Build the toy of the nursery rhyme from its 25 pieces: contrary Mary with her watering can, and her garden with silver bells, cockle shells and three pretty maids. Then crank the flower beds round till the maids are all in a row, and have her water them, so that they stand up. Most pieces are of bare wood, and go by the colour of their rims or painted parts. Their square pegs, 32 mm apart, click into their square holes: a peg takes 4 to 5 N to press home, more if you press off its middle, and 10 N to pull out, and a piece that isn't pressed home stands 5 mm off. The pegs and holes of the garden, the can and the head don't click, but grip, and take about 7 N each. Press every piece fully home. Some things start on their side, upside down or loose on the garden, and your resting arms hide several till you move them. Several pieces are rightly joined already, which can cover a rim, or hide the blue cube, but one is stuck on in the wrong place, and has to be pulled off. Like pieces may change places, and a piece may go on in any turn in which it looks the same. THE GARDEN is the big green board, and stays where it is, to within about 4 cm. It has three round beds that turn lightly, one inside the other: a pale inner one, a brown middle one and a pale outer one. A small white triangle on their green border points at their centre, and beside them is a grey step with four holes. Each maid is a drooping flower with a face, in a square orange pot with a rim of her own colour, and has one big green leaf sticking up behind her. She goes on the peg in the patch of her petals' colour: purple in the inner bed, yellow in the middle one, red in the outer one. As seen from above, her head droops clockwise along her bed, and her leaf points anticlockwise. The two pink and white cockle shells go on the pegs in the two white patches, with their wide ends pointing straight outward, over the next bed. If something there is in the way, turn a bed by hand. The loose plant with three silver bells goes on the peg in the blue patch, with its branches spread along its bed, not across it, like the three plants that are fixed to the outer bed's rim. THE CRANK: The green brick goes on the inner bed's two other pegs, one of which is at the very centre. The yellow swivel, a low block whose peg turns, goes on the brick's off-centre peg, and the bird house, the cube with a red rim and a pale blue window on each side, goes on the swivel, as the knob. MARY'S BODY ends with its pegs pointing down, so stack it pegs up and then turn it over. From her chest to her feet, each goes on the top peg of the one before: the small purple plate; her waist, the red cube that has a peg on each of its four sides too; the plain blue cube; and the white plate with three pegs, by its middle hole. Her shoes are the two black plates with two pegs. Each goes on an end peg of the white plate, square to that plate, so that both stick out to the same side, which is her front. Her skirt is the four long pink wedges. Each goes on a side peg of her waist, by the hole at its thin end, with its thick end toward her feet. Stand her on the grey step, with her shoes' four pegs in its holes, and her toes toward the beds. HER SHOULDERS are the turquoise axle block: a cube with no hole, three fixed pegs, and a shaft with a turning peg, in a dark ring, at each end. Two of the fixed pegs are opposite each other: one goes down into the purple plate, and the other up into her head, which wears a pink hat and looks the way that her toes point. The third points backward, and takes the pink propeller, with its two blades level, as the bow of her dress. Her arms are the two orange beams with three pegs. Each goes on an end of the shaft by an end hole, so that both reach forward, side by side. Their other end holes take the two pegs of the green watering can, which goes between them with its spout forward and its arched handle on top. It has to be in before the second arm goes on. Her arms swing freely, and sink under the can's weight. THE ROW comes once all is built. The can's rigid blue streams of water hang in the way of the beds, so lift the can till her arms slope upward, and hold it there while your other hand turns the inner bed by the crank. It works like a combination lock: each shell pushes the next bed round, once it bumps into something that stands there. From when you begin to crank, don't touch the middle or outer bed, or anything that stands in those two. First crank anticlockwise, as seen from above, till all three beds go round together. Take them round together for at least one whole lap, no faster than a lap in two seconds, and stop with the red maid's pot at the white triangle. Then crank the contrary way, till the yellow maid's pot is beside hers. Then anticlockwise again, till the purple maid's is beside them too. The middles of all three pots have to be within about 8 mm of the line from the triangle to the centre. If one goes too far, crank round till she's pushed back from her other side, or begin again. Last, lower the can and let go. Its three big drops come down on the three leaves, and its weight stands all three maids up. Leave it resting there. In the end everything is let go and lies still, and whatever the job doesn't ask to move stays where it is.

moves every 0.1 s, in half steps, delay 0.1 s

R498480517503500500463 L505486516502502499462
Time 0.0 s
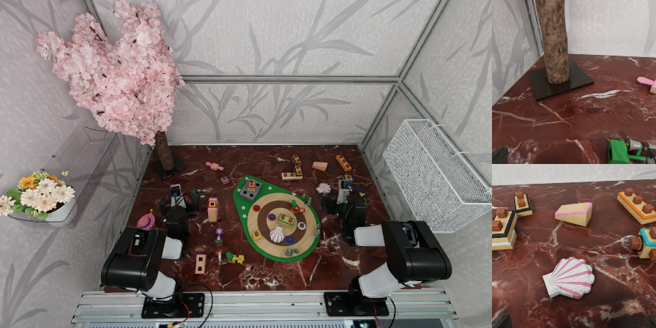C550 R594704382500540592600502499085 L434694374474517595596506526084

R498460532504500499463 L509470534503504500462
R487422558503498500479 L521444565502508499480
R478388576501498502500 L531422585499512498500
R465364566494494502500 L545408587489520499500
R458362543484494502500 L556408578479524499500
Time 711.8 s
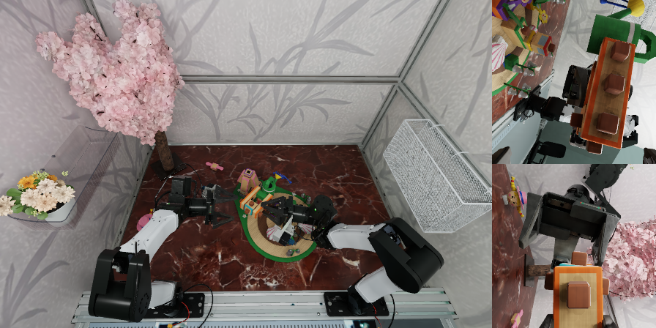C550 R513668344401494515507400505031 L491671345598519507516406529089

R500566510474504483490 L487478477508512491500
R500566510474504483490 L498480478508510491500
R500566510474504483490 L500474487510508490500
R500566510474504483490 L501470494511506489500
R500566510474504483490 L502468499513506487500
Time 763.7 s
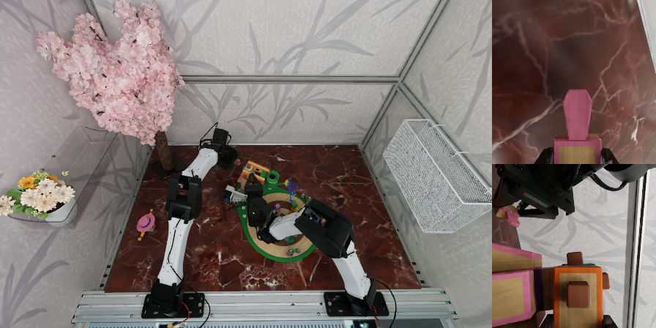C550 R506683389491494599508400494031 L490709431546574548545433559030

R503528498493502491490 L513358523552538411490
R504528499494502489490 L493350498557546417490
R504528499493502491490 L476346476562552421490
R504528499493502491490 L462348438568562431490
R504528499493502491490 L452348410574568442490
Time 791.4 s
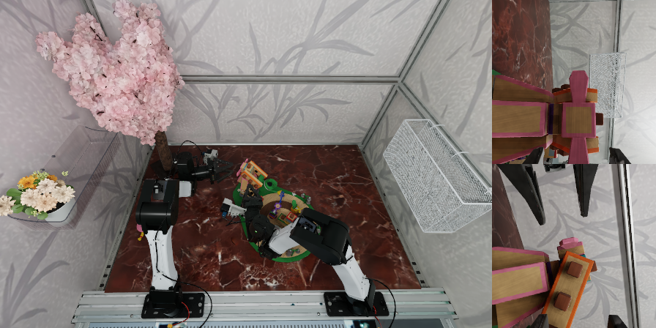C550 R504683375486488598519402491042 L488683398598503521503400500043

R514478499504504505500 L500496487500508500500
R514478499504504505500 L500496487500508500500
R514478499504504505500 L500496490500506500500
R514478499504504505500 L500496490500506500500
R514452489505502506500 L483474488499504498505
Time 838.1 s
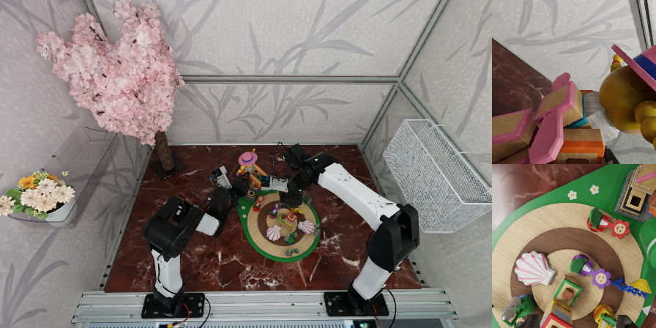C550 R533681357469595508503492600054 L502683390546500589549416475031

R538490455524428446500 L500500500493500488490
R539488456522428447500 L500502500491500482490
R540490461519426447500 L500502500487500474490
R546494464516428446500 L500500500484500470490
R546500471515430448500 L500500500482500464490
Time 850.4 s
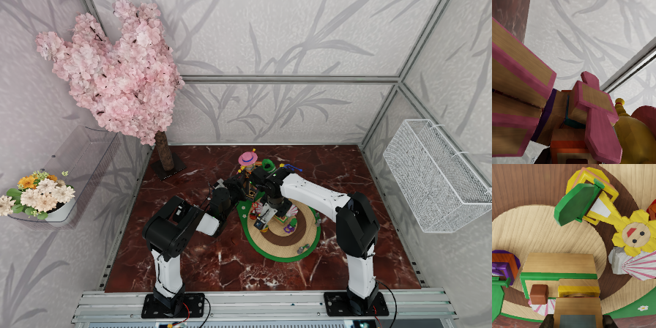C550 R531702358514597518423499563031 L502683390546500589460411521031

R527528402476502486490
R544526404476502486490
R560524407476504483490
R573524418478504482490
R583522427481504479490
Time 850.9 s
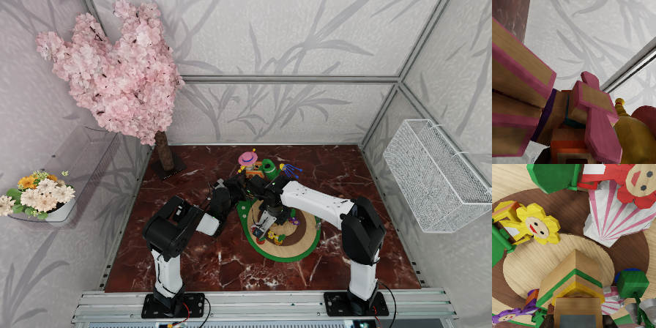C550 R532702350512598518422498563031 L502683390546500589460411521031

R590520442484504480490
R591520457487506480490
R587518478491506482490
R580518495495504484490
R570516514499502488490
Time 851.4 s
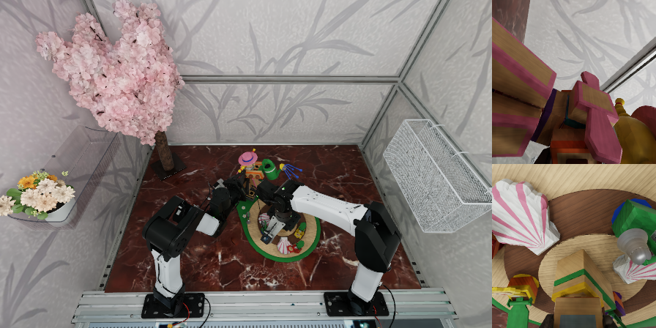C550 R540702347514598515424501565031 L502683390546500589460411521031

R559514527504502492490
R544514539506500495490
R527514547507498499490
R511514553510496503490
R496514557509496505490
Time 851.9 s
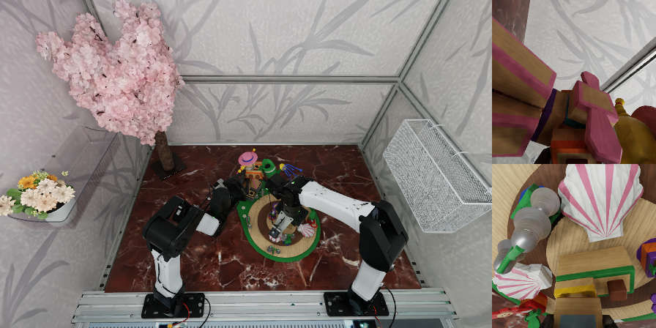C550 R546702353513598516424500565031 L502683390546500589460411521031

R482514558507496505490
R470516556505496506490
R458516551505496509490
R447518542504496512490
R438520531501496512490
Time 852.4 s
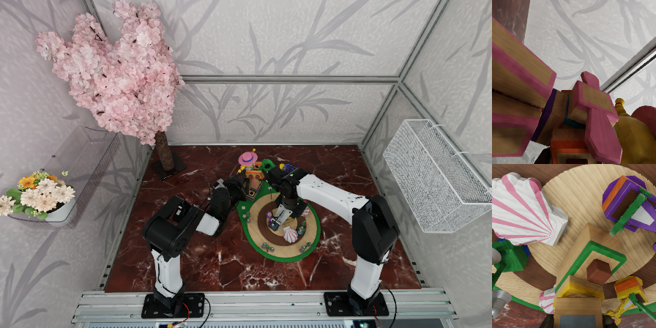C550 R545702359515598515424502565031 L502683390546500589460411521031

R431522519497496512490
R430524504496496511490
R429526487493496511490
R433528469489498509490
R437528453485498507490
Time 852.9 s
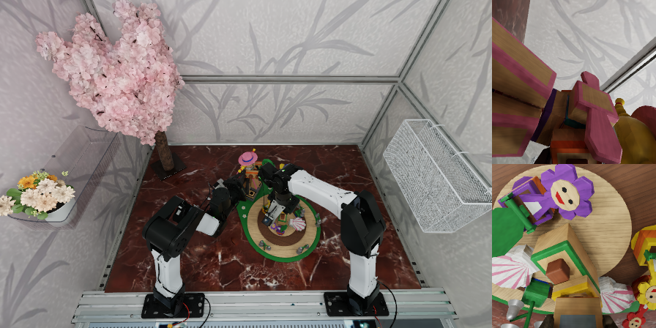C550 R537702363515598516423501564031 L502683390546500589460411521031

R447528440484498505490
R458528427481498502490
R473528414478498497490
R490528406475500494490
R509528401475500491490
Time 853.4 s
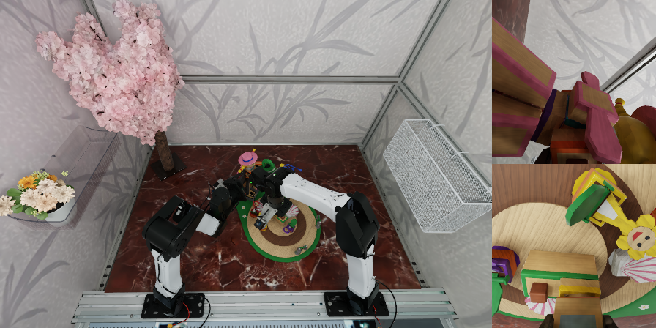C550 R531702359514597518423500563031 L502683390546500589460411521031

R526526401476502489490
R543526403476502486490
R560524407476504483490
R574522416478506482490
R583522427481506479490
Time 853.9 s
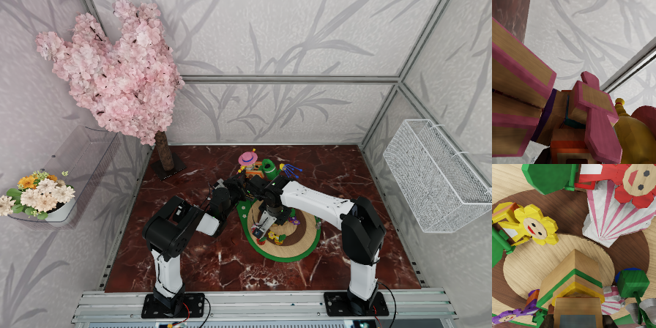C550 R531702351512598518422498562031 L502683390546500589460411521031

R588520444484506480490
R589520461488506479490
R585518479492506483490
R579516497496504485490
R564516498497502487490
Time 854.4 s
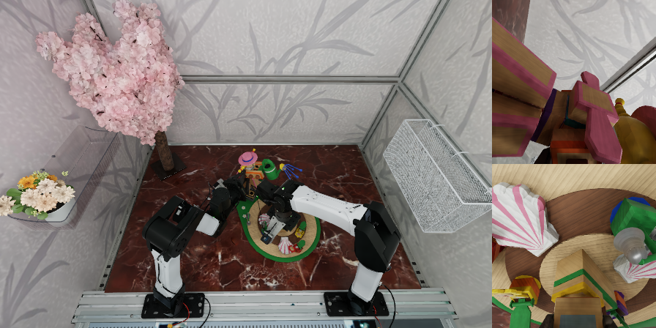C550 R540702347514598515424501565031 L502683390546500589460411521031

R549516497497500487490
R535516493499498488490
R527516489497498490490
R524516486495498491490
R524516486495498491490
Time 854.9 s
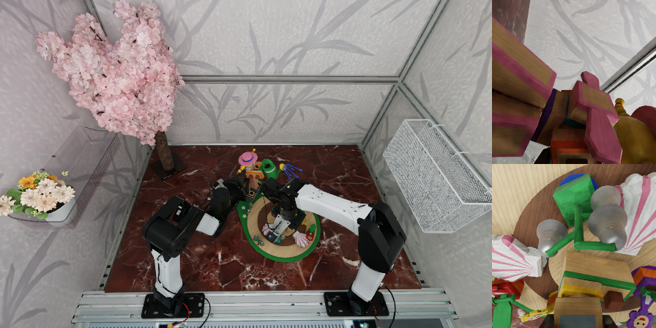C550 R543702348516598516424501565031 L502683390546500589460411521031

R524516486495498491490
R524516486495498491490
R524516486495498491490
R523516487495500491490
R523514487494500489490
R523514487494502489490
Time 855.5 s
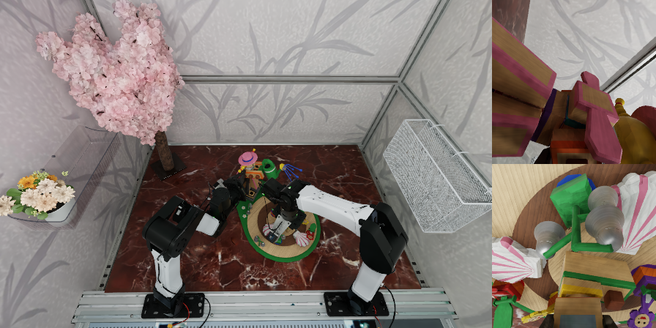C550 R543702348515597517424500564031 L502683390546500589460411521031

R526514500497502492490
R530512515499502496490
R528512526500502497490
R524512534503500500490
R513512536
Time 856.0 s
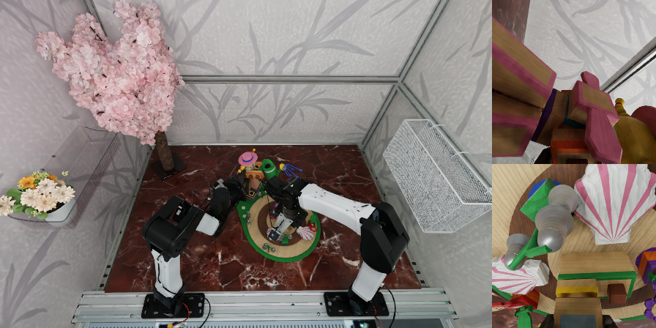C550 R545702351514597518424500565031 L502683390546500589460411521031

R504512535504500502490
R498512532
R493512533502500503490
R490512533
R489512531
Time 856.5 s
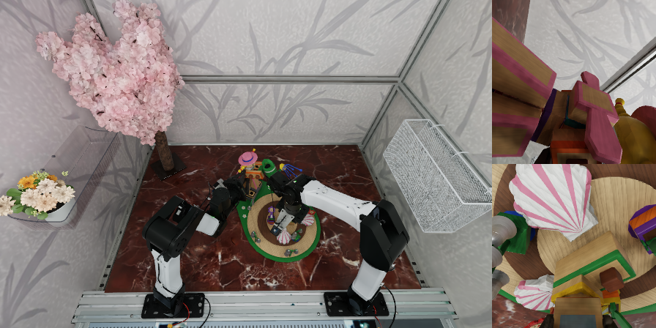C550 R546702355513597518423498564031 L502683390546500589460411521031

R490512526
R489512521
R489512519
R489512519
R489512519
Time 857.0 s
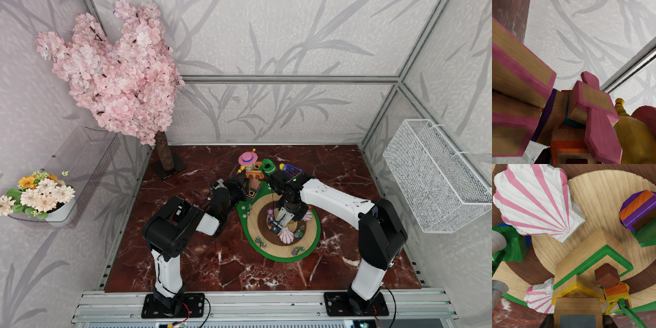C550 R546702356513597518423499563031 L502683390546500589460411521031

R489512519
R489512519
R489512519
R489512519
R489512519
R489512519
R489512519
R487512523502502506490
R483512526502502506490
R479514532502502506490
R475514533503502508490
R475514530503502508490
R475514527503502508490
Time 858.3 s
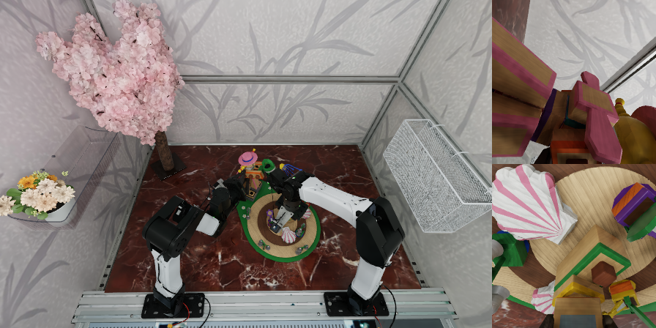C550 R546702357514598517423500564031 L502683390546500589460411521031

R476514524503502508490
R477514523503500508490
R479514522503500508490
R478514520503500508490
R478514520503502508490
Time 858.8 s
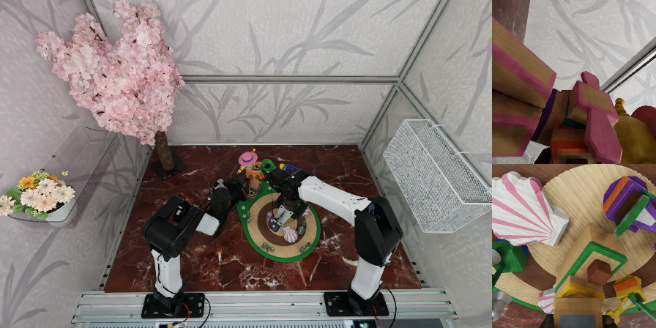C550 R546702358514598517423500563031 L502683390546500589460411521031

R478514520503502508490
R479514519503502508490
R478514520503502508490
R478514520503502508490
R479514519503502508490
R479514519503502508490
R479514519503502508490
R479514519503502508490
R479514519503502508490
R479514519503502508490
R481514518503502508490
R481514518503502508490
R482514519503502508490
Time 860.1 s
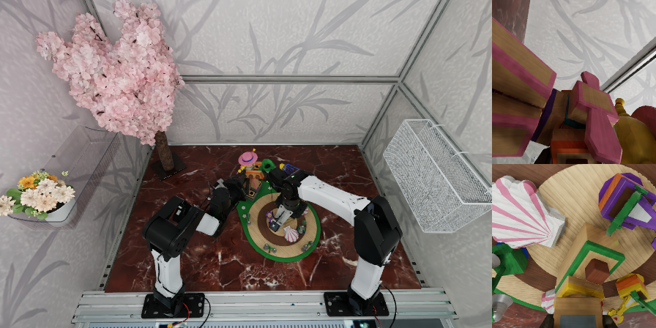C550 R545702358514598517423500563031 L502683390546500589460411521031

R484514518503502508490
R478514520503500508490
R474514523503500508490
R474514523502500509490
R476514521503500508490
R478514517502500509490
R480514516502502509490
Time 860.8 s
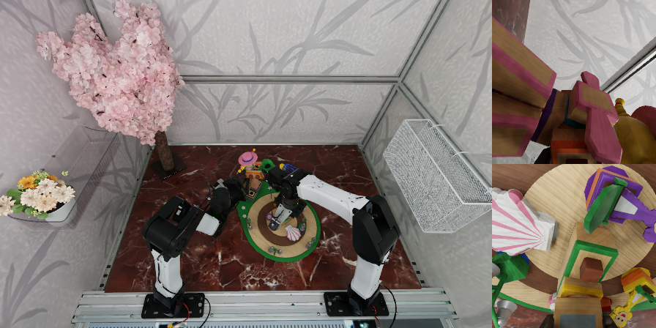C550 R545702359514597518423499563031 L502683390546500589460411521031

R480514513502502509490
R480514513502500509490
R480514513502500509490
R481514515502502509490
R481514515502502509490
R480514513503500508490
R480514513503500508490
R480514513502502509490
R481514515502502509490
R480514513502500509490
R498518491493500501490
R515524468485502494490
R518522461485502494490
R518522455486500495490
R517522444486500495490
R512520437488500497490
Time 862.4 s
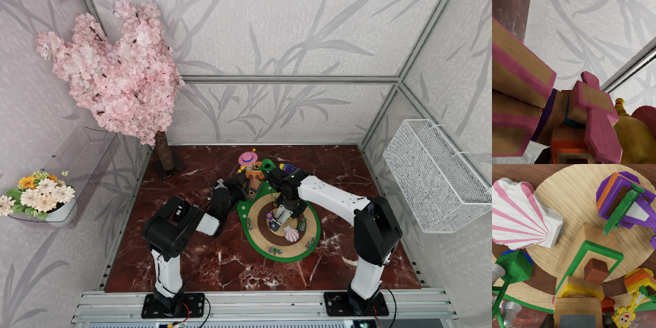C550 R546702357513598517422499563031 L502683390546500589460411521031

R502520435488502497490
R497518434488502497490
R486518437489502499490
R475518439487502500490
R464516444488502501490
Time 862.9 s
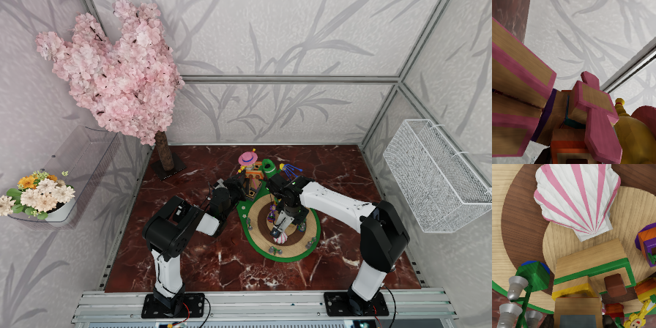C550 R545702351515597518423500563031 L502683390546500589460411521031

R456516453490502503490
R448516467491502505490
R446516479492502503490
R447516491492502503490
R446516499494502505490
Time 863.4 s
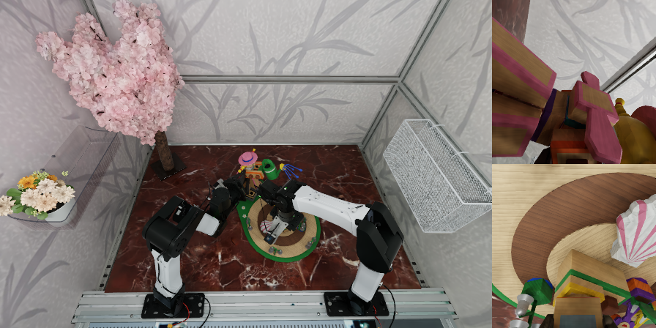C550 R540702347517597516423503564031 L502683390546500589460411521031

R446514512499502508490
R443514527504502512490
R453514531506502511490
R462516530503502508490
R474516525504502505490
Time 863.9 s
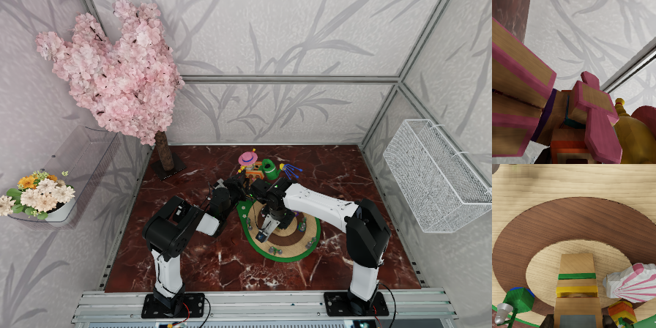C550 R532702350513598517423499563031 L502683390546500589460411521031

R483516521
R488516514
R490516510
R489516509
R491516507
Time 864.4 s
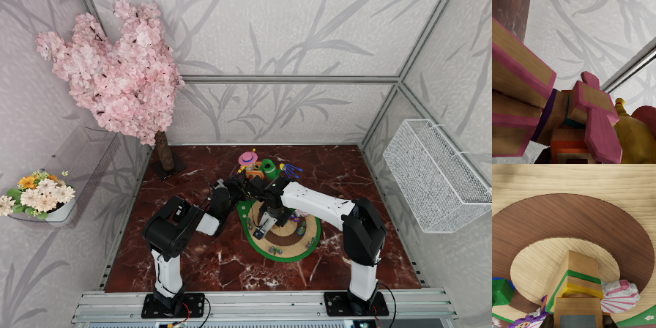C550 R531702351513598517423499563031 L502683390546500589460411521031

R491516507
R491516507
R491516507
R491516507
R491516507
R491516507
R491516507
R491516507
R491516512
R491516517
R492516522500502500490
R493518523
R496518518
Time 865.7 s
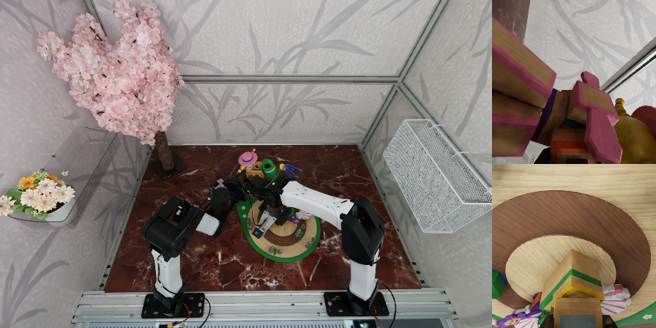C550 R530702353512598518423498564031 L502683390546500589460411521031

R498518514498502497490
R499518508
R499518506
R500518503
R500518500
